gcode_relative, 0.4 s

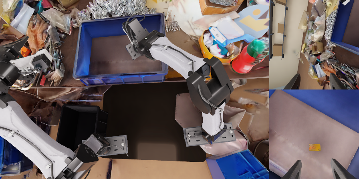R 419 30 112, 45 23 -86, 45 -89 -1, 55. L 312 325 416, 86 -30 -41, -46 -14 -87, 51. Camera 10 -3 873, 27 8 -96, -11 -99 -11

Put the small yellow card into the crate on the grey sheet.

T1 G91 G1 X-19.9 Y-15.6 Z84.2 A0.0 B-0.2 C-0.1 S55.6
T2 G91 G1 X0.0 Y0.0 Z0.0 A0.0 B0.0 C0.0 S52.2
